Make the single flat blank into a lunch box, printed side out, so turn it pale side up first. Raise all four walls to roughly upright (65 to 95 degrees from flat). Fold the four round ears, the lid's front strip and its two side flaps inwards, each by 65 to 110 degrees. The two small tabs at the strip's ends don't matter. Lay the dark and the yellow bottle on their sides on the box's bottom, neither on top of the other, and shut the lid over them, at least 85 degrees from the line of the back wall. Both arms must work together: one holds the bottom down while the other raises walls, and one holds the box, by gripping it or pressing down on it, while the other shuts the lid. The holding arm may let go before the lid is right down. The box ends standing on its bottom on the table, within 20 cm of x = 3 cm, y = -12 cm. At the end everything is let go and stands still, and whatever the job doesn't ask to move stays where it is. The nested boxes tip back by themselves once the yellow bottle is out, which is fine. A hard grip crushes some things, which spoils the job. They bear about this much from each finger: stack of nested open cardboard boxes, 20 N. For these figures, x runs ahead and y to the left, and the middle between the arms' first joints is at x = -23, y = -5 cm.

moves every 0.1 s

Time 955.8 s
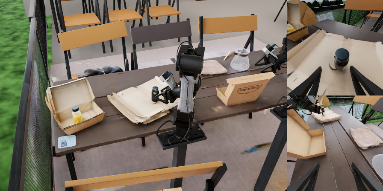C535 R658675573412547497496500600079 L514689526420542542548505588069

L482515530503506497500
L488513523503505497500
L498505519505505496500
L502502515505504496500
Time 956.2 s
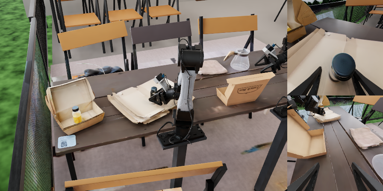C535 R658675573412547497496500600079 L508693529419543540548508587069

L506498514506504496461
L506497513506503496461
L506499510504502497479
L505502506501502497489
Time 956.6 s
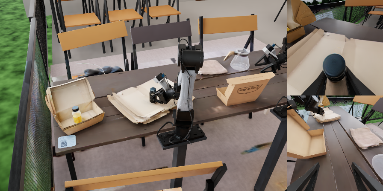C535 R658675573412547497496500600079 L508693529420543541549507587041

L504489501499501497489
L503476496496500498490
L514451500499499497490
L526433507503499497490
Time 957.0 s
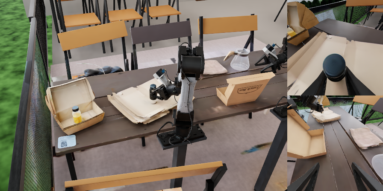C535 R658675573412547497496499600079 L509683529420545540548509587041

L554448519499507490490
L575473522493514483490
L589499520483525476490
L597510519477533469490
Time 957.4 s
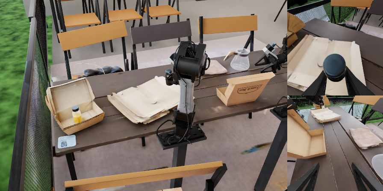C535 R658675573412547497496499600079 L532671538436558551565505576041

L599511517475535464490
L604509518474535462490
L606510516472534462490
L607511513470533462490
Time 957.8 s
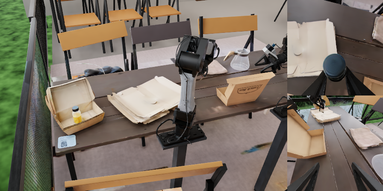C535 R658675573412547497496499600079 L559673545474585546585497553041

L606510508467530463490
L606507504464528464490
L605505498461525465490
L603504492459523467490
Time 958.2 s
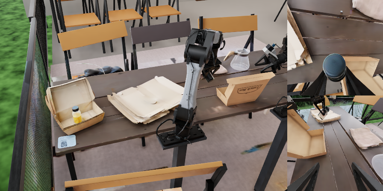C535 R658675573412547497496499600079 L586676552510598516593485535041

L603505493461519470490
L603507496463516472490
L600516488477509479490
L594525476490502486490
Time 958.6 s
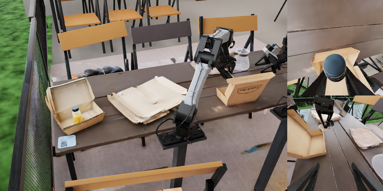C535 R658675573412547497496499600079 L615682556529595489593475526041

L569519457493501492490
L556509460497501493490
L536498480499500492490
L522489496501497491490
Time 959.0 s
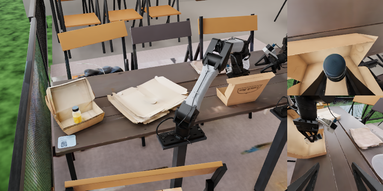C535 R658675573412547497496499600079 L628691542525595481595479523041

L516482505502497490490
L515482504502497490490
L514483502501498491490
L513484502501498491490
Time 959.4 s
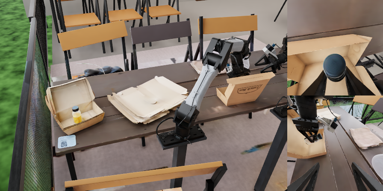C535 R658675573412547497496499600079 L629689543528594483594476525041

L512485502500499492490
L509490501500499494490
L505495500499500497490
L503498501
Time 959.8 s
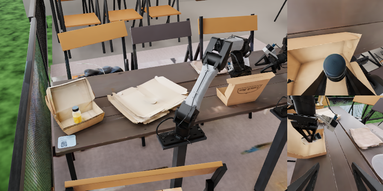C535 R658675573412547497496499600079 L631686543534593483592471526041

L501499501
hold
hold
L499502500
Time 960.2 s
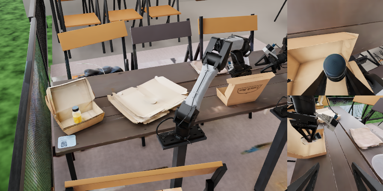C535 R658675573412547497496499600079 L632685544535592483592470526041

L499503499
L499504499
L499505498
L499505499
L499505499
L499504499
L499504500
L499504500
L499504500
L500504500
L500504500
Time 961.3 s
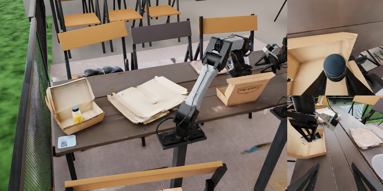C535 R658675573412547497496499600079 L632685544535592483592470526041

L500503500
hold
hold
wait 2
L499513495490503500490
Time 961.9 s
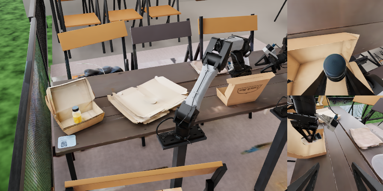C535 R658675573412547497496499600079 L632686544534592482592471526041

L498526490479506500490
L500540495483505499490
L498547497489503499490
L496530491494501500490
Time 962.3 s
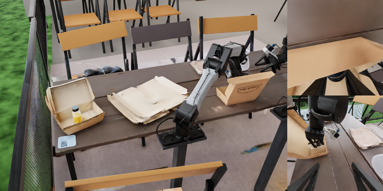C535 R658675573412547497496499600079 L631699544531590469594477526041

L502513492498501499490
L504503495
L504500495
L502500496
L502500496
L502500496
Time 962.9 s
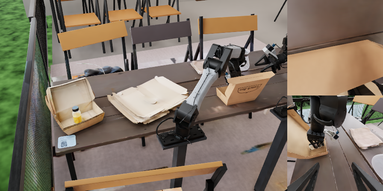C535 R658675573412547497496499600079 L631701544531590469594477526041

L502500496
L501500496
L501500497
L501500497
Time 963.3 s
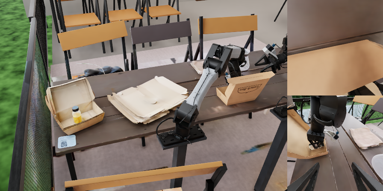C535 R658675573412547497496499600079 L631701544532590469593476526041

L500500496498500500514
L499500495498500500509
L491491494496501502510
L485481496495502503500
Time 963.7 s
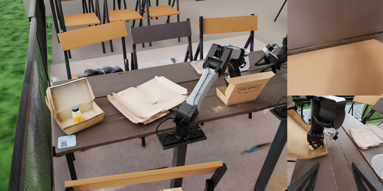C535 R658675573412547497496499600079 L630702542531589466594478526051

L482460506497502502500
L482445514500502500500
L468439524507498496500
L452442525512495494500
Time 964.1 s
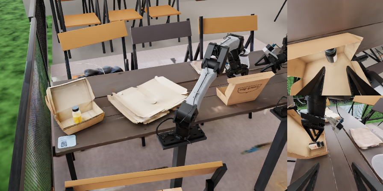C535 R658675573412547497496499600079 L626686547534589471593472525052

L429455511514491496500
L423453510522488493500
L418459503526487494500
L418468504527488495500
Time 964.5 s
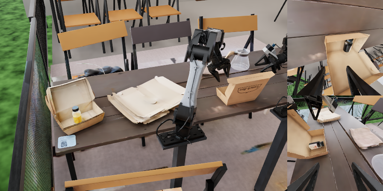C535 R658675573412547497496499600079 L602676543539590482589468533052

L417479503526488499500
L415486500524488502500
L415488497523489504500
L415486495523489506500
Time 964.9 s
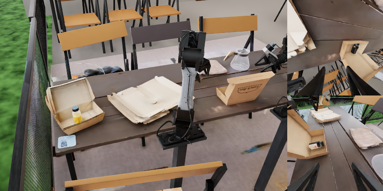C535 R658675573412547497496499600079 L571671537541591508581460542052

L415487492523490508500
L414488489522490510500
L415489485520491512507
L416489482519491514507
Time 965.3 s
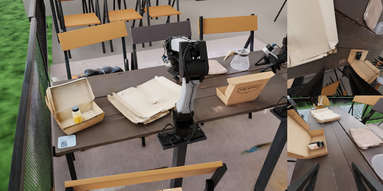C535 R658675573412547497496499600079 L543668530532590531576456547057

L418489479518492516507
L419489476517492517500
L419488474515492519505
L420487472514492519500
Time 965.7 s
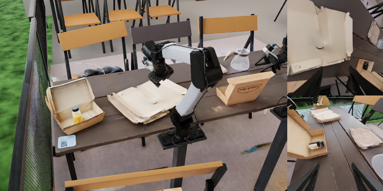C535 R658675573412547497496499600079 L519667522515588546573459554063

L421487469512492521505
L421486466511492523500
L422488461508491523506
L420489458506490524500
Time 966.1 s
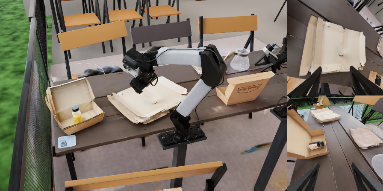C535 R658675573412547497496499600079 L491665506488584554568468566070

L419488454504489525505
L417487451502488526500
L413484448499486528505
L408481446496484530500
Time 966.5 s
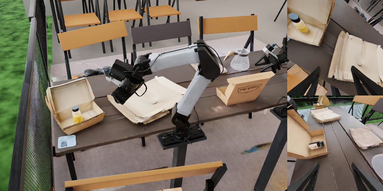C535 R658675573412547497496499600079 L469666489464579549558478578076

L402480448494480531505
L396480447492476532500
L402497472492478528500
L410513495493481523500
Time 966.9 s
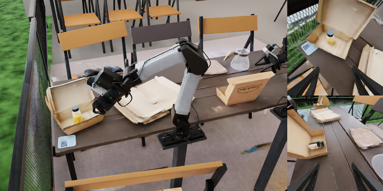C535 R658675573412547497496499600079 L445671478442574535545494589079

L433519512496489515500
L454519520498496509500
L469503509499497508500
L475490501500496509500
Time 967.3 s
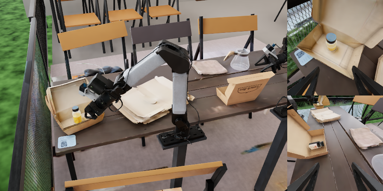C535 R658675573412547497496499600079 L435682483441574531544497590079

L479483498500496509500
L481483498500497508500
L483484498500497507500
L483484498500497507500
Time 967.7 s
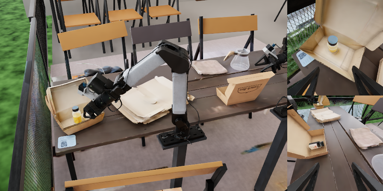C535 R658675573412547497496499600079 L434681483438573530542498591079

L485486499500498506500
L489490499500499505500
L495496500
hold
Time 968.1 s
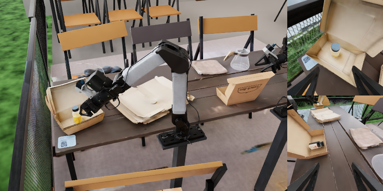C535 R658675573412547497496499600079 L430678483434569529541501591079

hold
L501502500
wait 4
L488505506501499501496
L475509511501499502500
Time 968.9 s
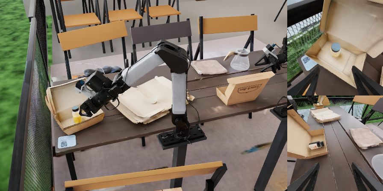C535 R658675573412547497496499600079 L429679483434569530541500591077

L466516515501499502491
L464518515501499503493
L465520514501499503495
L467522513500499503500
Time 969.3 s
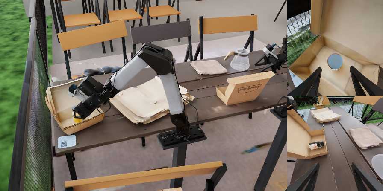C535 R658675573412547497496499600079 L419688489435570530542499591069

L474518511
L481513508500499502500
L490504502
L495498498500500501500
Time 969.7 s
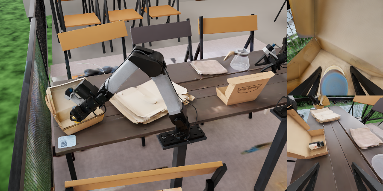C535 R658675573412547497496499600079 L414694491435570530542500591069

L498497497
L499498497
L499498498
L499498499
L499498499
L499498499
hold
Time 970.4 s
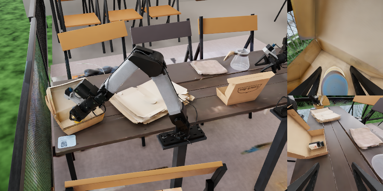C535 R658675573412547497496499600079 L414693491435569530542500591069

hold
hold
hold
L501500500500500500460
L501500500500500500460
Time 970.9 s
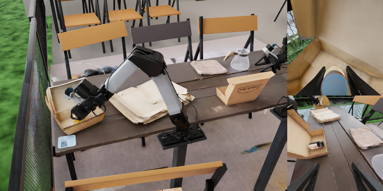C535 R658675573412547497496499600079 L414693491435570530542500591051

L501500500500500500477
L500499500500500500494
L500499500500500500494
L500499500500500500494
L502501499500500499504
L504503499500500498500
L508489498499500496500
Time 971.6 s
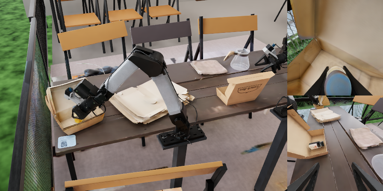C535 R658675573412547497496499600079 L414693491435570530542500591035

L513474497499501495490
L518447494499501495504
L518421492
L528416483501501502500
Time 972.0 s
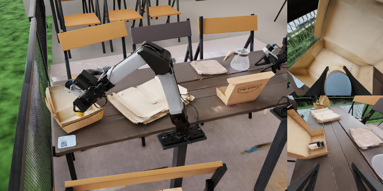C535 R658675573412547497496499600079 L418678490438572530543499590035

L542427474501501503490
L569465482502502498490
L587497496502504493504
L598517519504511484500
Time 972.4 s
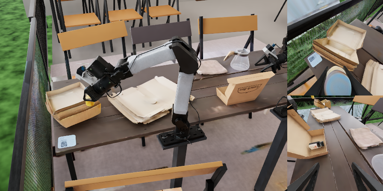C535 R658675573412547497496499600079 L437663484436570532543498590035

L598517533507518479500
L591510542508519478500
L590509543507518476500
L588511543504516475490
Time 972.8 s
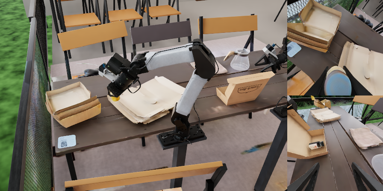C535 R658675573412547497496499600079 L463663496456577546558485580035

L587512542503514474504
L585512540500513474500
L583510538497511475500
L580509537494510477490
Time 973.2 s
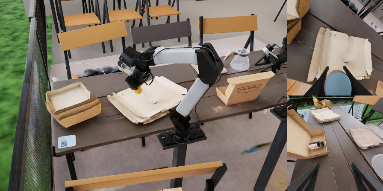C535 R658675573412547497496499600079 L485665510480583552568473568035

L577507536492509479490
L574505534489508481504
L572505533487508483500
L574508531485508484500
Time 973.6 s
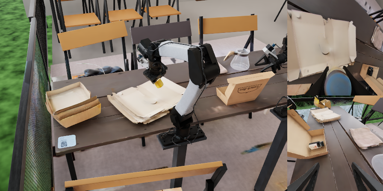C535 R658675573412547497496499600079 L515666526510589545576464555035

L575509529483508486500
L576508526482507489490
L575507525481507491490
L575508521480508494504
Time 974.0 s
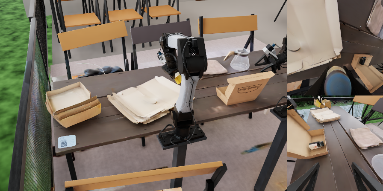C535 R658675573412547497496499600079 L542668538527593527581463546035

L575509518478508496500
L575511514477509498500
L575511510476509501500
L574512506475509503490
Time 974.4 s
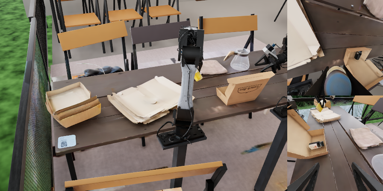C535 R658675573412547497496499600079 L565671546532594507586468539036

L574512502475509506490
L577515501479508507504
L579518500482506507500
L576524484488502505500
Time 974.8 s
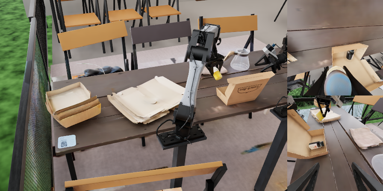C535 R658675573412547497496499600079 L594675554529595490592475529036

L572529471493498503490
L548527457493498503490
L533522459494499503504
L513512475496498503500
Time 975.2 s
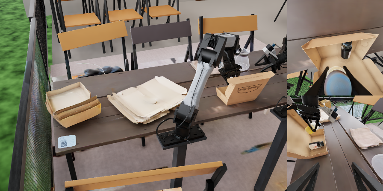C535 R658675573412547497496499600079 L616685542525595482595480525036

L502501489498496502500
L497495496499496501490
L496494495499497501490
L495494494499497502504
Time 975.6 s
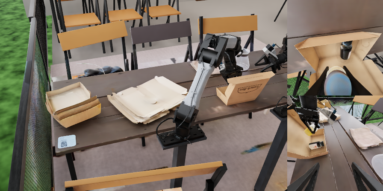C535 R658675573412547497496499600079 L617686542526595482594479526036

L494495494498497502500
L495495494499498502490
L495497495
L496499495498500502504
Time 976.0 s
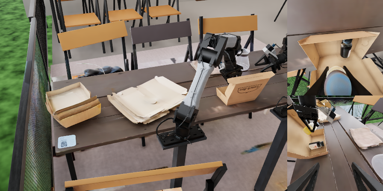C535 R658675573412547497496499600079 L616684541526595482594480528036

L497501497
L498502498499500501490
hold
L500502501501500500504
